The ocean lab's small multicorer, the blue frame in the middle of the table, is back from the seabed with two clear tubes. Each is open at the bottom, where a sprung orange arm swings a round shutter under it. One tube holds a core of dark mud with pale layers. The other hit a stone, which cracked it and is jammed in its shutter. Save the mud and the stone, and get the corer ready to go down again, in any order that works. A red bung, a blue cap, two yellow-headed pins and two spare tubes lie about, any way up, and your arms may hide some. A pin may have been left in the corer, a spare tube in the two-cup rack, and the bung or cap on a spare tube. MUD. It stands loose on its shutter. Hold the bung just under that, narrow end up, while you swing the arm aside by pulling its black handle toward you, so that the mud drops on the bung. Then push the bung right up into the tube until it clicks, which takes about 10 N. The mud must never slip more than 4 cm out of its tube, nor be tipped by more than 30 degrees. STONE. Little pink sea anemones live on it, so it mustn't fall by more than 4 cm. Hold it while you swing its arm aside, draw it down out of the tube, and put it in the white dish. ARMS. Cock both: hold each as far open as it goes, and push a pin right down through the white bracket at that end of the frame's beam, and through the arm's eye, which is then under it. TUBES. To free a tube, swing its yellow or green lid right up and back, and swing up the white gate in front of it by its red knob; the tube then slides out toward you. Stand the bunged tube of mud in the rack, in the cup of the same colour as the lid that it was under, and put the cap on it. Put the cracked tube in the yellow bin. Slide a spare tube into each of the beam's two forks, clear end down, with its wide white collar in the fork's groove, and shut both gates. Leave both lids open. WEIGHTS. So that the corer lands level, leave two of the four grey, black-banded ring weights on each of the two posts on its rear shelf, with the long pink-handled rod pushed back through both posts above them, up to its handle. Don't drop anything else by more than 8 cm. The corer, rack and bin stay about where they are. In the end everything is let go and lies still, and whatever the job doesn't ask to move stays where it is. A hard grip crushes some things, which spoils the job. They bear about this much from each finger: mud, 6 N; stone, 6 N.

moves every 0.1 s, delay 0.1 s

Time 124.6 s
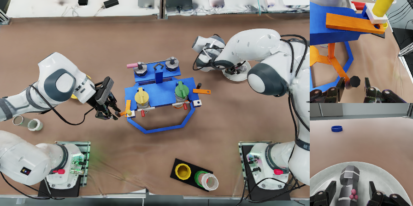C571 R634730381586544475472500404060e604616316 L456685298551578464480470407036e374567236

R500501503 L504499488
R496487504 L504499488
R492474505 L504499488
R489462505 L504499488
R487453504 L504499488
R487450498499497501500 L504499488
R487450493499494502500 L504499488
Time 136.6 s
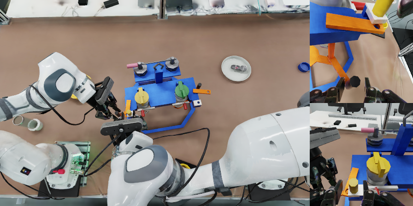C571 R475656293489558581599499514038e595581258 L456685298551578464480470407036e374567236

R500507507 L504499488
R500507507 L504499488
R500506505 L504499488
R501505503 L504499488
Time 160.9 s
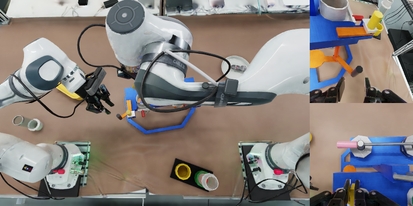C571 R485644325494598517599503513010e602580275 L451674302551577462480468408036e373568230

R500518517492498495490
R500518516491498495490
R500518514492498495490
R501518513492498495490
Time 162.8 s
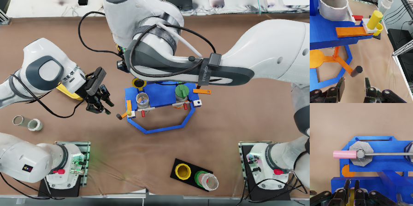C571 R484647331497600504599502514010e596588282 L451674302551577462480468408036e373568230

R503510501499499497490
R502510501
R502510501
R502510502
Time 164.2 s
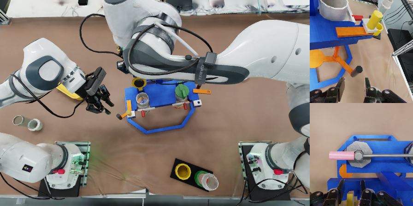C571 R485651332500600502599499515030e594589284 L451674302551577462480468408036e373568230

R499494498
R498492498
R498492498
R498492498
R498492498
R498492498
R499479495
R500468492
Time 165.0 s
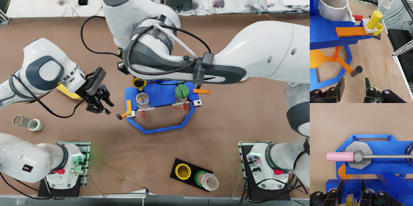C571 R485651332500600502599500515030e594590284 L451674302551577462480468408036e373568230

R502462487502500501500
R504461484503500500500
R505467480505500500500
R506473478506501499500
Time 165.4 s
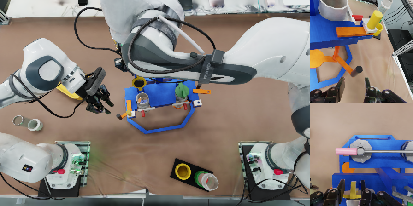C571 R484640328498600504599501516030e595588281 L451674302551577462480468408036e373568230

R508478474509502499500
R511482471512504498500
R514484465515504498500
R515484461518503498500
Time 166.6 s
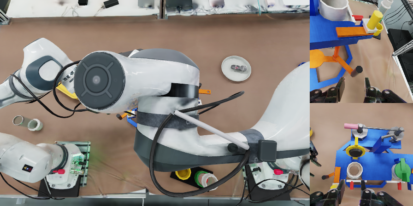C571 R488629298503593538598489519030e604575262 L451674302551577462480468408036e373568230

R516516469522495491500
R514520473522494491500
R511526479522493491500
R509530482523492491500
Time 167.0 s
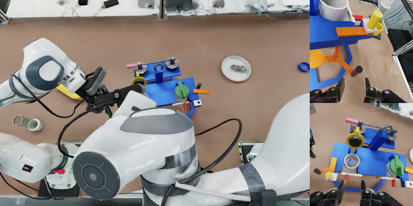C571 R491635287509583556594475523030e603575257 L451674302551577462480468408036e373568230

R505535486524492491500
R502538487524492492500
R498540490524492492500
R496540492524492493500
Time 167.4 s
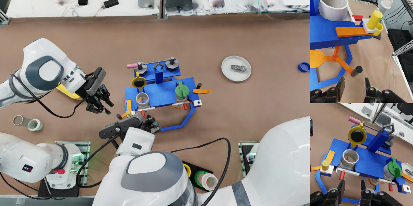C571 R493646282510567573588459525030e600577254 L451674302551577462480468408036e373568230

R495537495523493493500
R494534496522494494500
R493528498520495496500
R493524499519496497500
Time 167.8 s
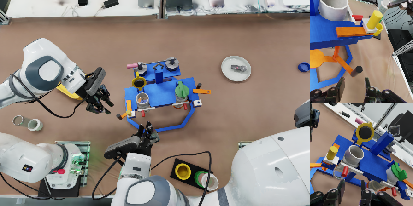C571 R492657280510550586582446522030e592582252 L451674302551577462480468408036e373568230

R493519500516497498500
R494516500515497499500
R494513501513497500500
R494511502512497500500
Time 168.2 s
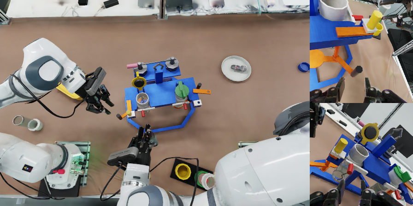C571 R491664280509537592578440517030e586587250 L451674302551577462480468408036e373568230

R494509505511498500500
R495508507510498501500
R495506508507499502500
R495504509506499502500
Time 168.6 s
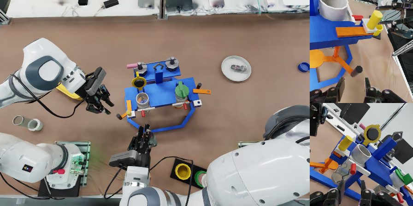C571 R490667282508531595577437514030e583590249 L451674302551577462480468408036e373568230

R496501507505499502500
R496499507504499503500
R496499507503499503500
R496500508503498503500
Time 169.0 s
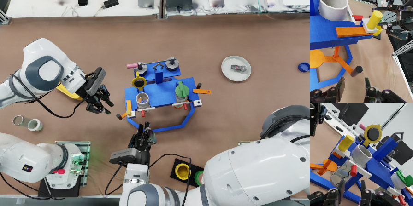C571 R490668284509529595576437512030e583591250 L451674302551577462480468408036e373568230

R496500507503498503500
R496501505502498503500
R496501504502498503500
R496502503502498503500
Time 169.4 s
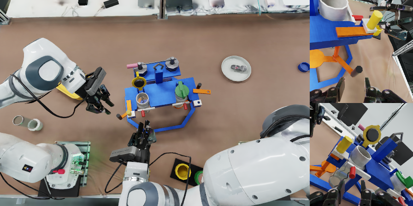C571 R490667286509528595577437511030e583591250 L451674302551577462480468408036e373568230

R496502502502498503500
R496502502502498503500
R496502502502498503500
R496502502502498503500
R496502502502498503500
R497502501501498502500
R498502501
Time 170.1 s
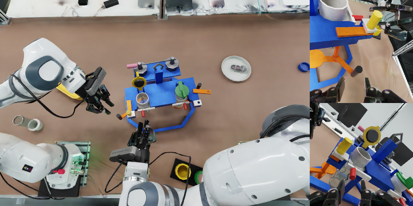C571 R489668286508527596578438511030e582591250 L451674302551577462480468408036e373568230

hold
hold
hold
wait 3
R500500505
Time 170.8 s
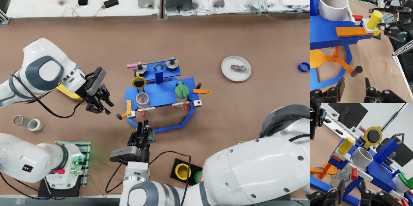C571 R489668287507527596578438512030e582591250 L451674302551577462480468408036e373568230

R500500509
R500501514
R500501517
R501501518
R501501519
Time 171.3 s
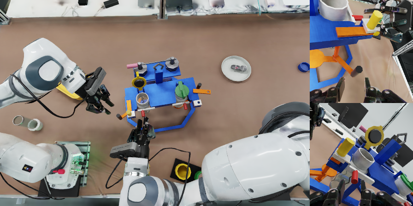C571 R488669291507527596578438512030e582591252 L451674302551577462480468408036e373568230

R503495516
R505490514
R508482509
R511475505
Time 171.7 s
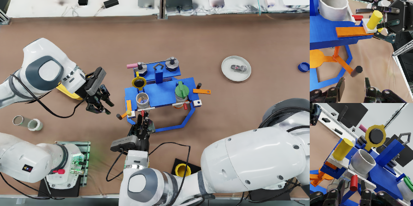C571 R489669296508527596578439511030e583590253 L451674302551577462480468408036e373568230

R514471503
R516470502
R521472502
R526474503500500497500
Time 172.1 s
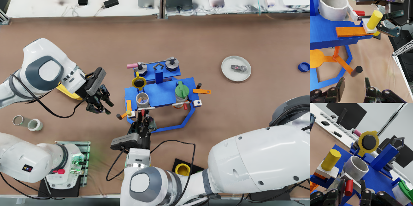C571 R490662296505527596580441512030e587586253 L451674302551577462480468408036e373568230

R531478504499501496500
R534482504499501496500
R534487503498501496500
R533492502497501496500
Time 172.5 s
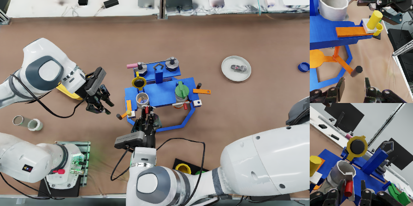C571 R495657298505524597579440511030e593582253 L451674302551577462480468408036e373568230

R530495501496502497500
R524497500496502497500
R522498499496502498500
R520499498496502498500
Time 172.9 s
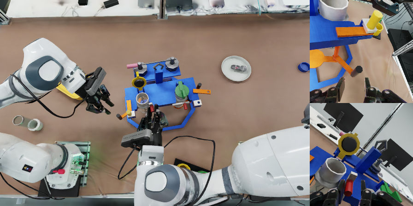C571 R500656299504524597579439512030e597579253 L451674302551577462480468408036e373568230

R521500498496502498500
R521499498496503498500
R521499498497503499500
R518499498497503499500
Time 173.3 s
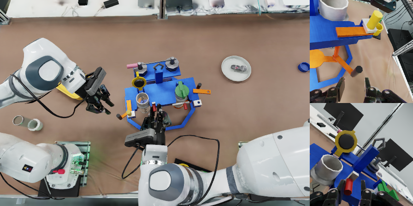C571 R503656299504524597578438512030e599577253 L451674302551577462480468408036e373568230

R516499497496503500500
R513499497496503500500
R512498497496503500500
R511498497496503500500
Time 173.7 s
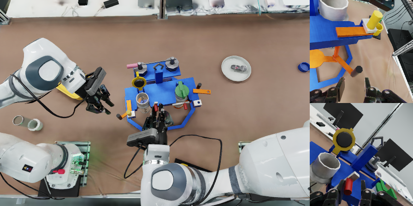C571 R504656300504524597578438512030e600577253 L451674302551577462480468408036e373568230

R511498497496503500500
R511498497497503500500
R511498497497503500500
R511498497497503500500
R511498496497503500500
R511498496497503500500
R509497497497502500500
R508497497497502500500
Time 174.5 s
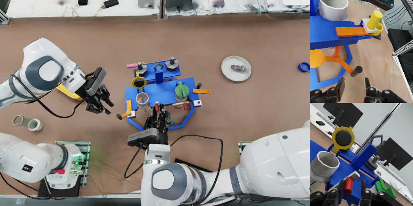C571 R505656299505525597578438512030e601576253 L451674302551577462480468408036e373568230

R508497497498502500500
R507497497
R507497497
R507497497
R507497497
R507497497
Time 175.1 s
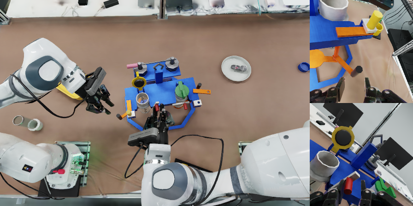C571 R505656299505526597578438512030e601576253 L451674302551577462480468408036e373568230

R506496497
R505496498
R503496499
R503496499
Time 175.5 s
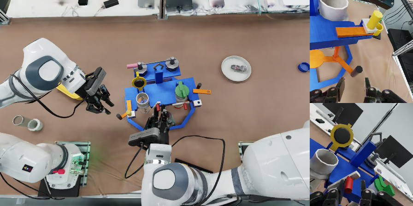C571 R506657299506527596578439512030e601576252 L451674302551577462480468408036e373568230

R503496499
R503496499
R503496499
R503496499
R503496499
R503496499
R503496499
R503496499
R499498490
R495500481
R498498467500502500500
R501497456500504500500
R499497463501504501500
R504500462501508502500
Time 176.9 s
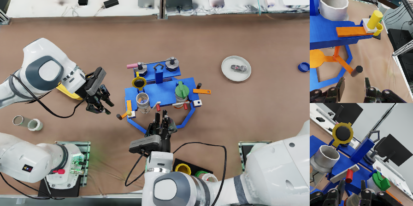C571 R509654289508527596578438510030e601576250 L451674302551577462480468408036e373568230

R506509464500512503500
R506515467499514503500
R505520465500515503540
R505524462500516503540
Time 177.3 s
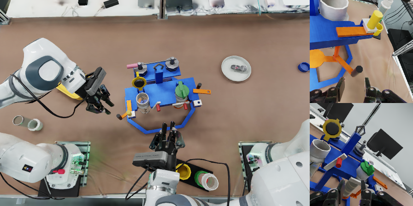C571 R516652278519527595580440501030e599577247 L451674302551577462480468408036e373568230

R507526460501517503540
R507527459502518503540
R508528458503518503528
R508528458504519503515
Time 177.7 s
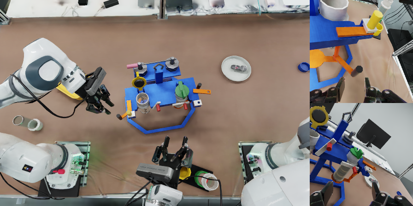C571 R523654266533526591581443487082e593582244 L451674302551577462480468408036e373568230

R508529458505519504500
R508530459506519504500
R506530461506519504500
R506532462507519504500
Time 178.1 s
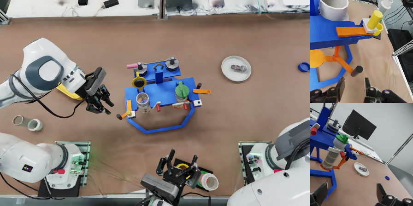C571 R530658253548523585579446470084e586589240 L451674302551577462480468408036e373568230

R506534461508520505500
R504533464509518505500
R503535463510518505500
R503538462511518506500
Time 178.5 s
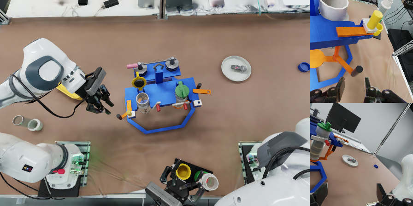C571 R536663242561521577574452454084e580597235 L451674302551577462480468408036e373568230

R502537466511517505500
R500540466512517506500
R500543466513517507500
R498542470513516506500
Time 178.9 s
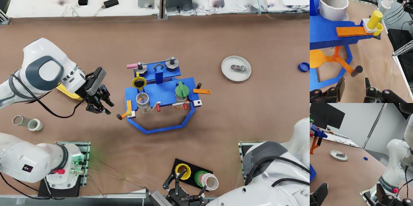C571 R540669231572518567568460438084e575605231 L451674302551577462480468408036e373568230

R496546471514515507500
R495550471515515508500e485558469
R495550473514514508500e488556468
R493554476515512508500
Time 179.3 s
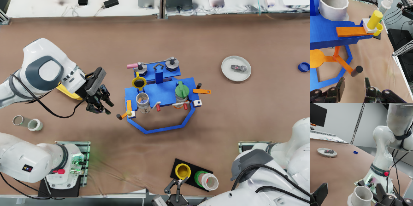C571 R542677222581516557559470425084e571615226 L451674302551577462480468408036e373568230

R491558477516510510500
R491551483513508508500
R490551488513507508500e494555478
R490551492512507508500e498555476
